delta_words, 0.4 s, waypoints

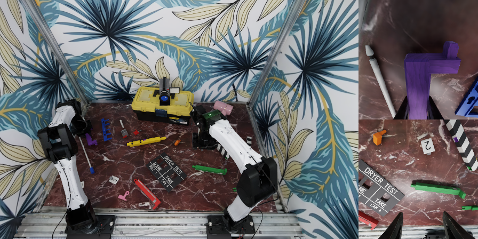R 117 718 398, 0 100 9, 100 0 -2, 51. L -523 868 555, 1 100 -1, 87 0 49, 23. Camera 898, 1 79 62, 100 -2 0

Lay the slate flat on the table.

R tipaway 0 open 1 L down 2 away 1 tipaway 0 close 11
